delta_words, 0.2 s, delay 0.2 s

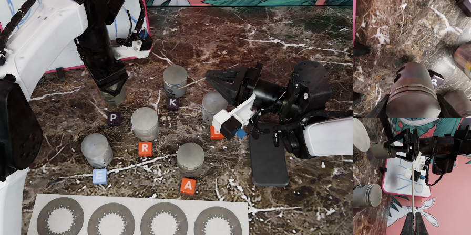R 61 558 393, -91 1 41, 1 -100 6, 2. L -164 626 432, 0 100 1, 53 0 -85, 57. Camera 713, -2 88 48, 100 2 0

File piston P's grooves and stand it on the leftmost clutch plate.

R tipaway 0 close 2 L right 31 up 72 near 70 tipaway 2 cw 28 close 41
